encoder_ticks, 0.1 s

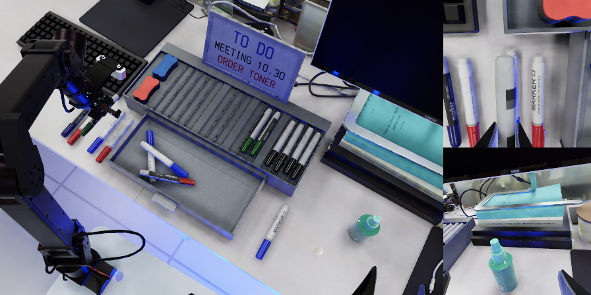R joints 12 1 1 -2 1 10, 241 -256 164, 98 19 -8, 18 -97 -17, 88. L joints 30 93 71 -56 7 33, 301 450 88, 17 -2 -99, -7 -100 0, 14. Camera 25 -26 867, 38 21 -90, 48 -88 0
2182,2055,2061,2026,2065,2159,88,2387,3105,2852,1414,2131,2426,14

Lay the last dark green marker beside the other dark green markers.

2182,2055,2061,2026,2065,2159,88,2388,3103,2852,1412,2127,2421,2
